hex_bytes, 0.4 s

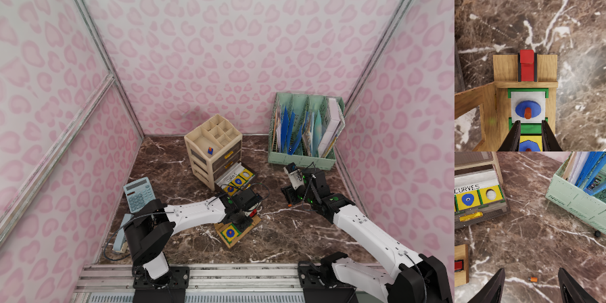R 252 735 418, -24 71 67, 90 -9 42, 63. L 56 819 310, 26 95 19, 63 -2 -78, 24. Camera 887, -1 77 64, 100 1 0

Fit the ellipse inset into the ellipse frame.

8008008008008008005537EB804829800800800C11
